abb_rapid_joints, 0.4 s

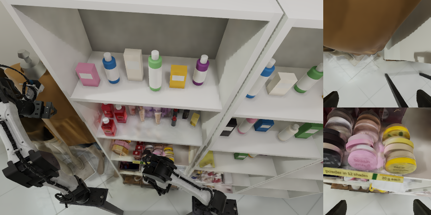R joints 68 166 56 42 43 52, 230 -52 111, 74 0 -67, 9 -99 10, 80. L joints 41 91 110 -88 19 37, 278 477 662, 47 -2 -88, -1 -100 2, 94. Camera -110 -46 1315, 57 2 -82, 7 -100 2
T_ROB_R: MoveAbsJ [68.1,165.6,56.4,41.5,43.1,51.5], vmax, fine, tool0;
T_ROB_R: g_MoveTo 79.6;
T_ROB_L: MoveAbsJ [40.8,90.7,109.8,-87.8,18.9,37.4], vmax, fine, tool0;
T_ROB_L: g_MoveTo 94.0;

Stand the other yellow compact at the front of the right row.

T_ROB_R: MoveAbsJ [74.4,166.3,56.9,44.6,53.6,57.5], vmax, fine, tool0;
T_ROB_R: g_MoveTo 78.3;
